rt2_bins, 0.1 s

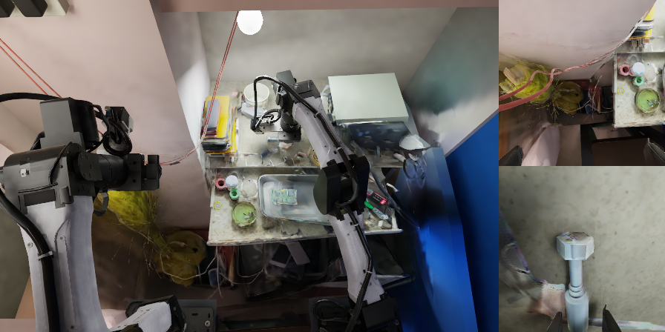R 522 -85 24, 19 -2 -98, 98 -4 19, 28. L 272 265 273, 47 -3 -88, -2 -100 2, 92. Camera 6 26 784, 48 1 -88, -1 -100 -2

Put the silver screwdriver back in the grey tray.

0 128 128 127 128 129 128 179 128 128 128 128 128 128 0
